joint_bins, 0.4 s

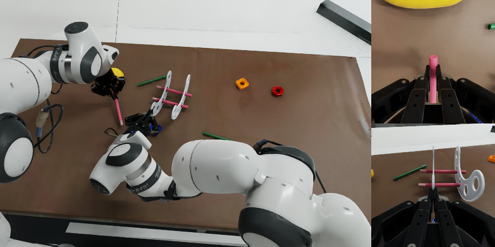R joints 51 42 17 -90 -90 102 128, 512 147 93, 91 -26 -31, -27 -96 1, 4. L joints -11 19 0 -111 -8 130 -23, 610 307 46, -1 -10 -99, 33 -94 9, 11. Camera 14 -5 929, 48 2 -87, 6 -100 1

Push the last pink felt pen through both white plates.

128 128 128 128 128 128 128 0 128 129 133 130 114 123 85 1
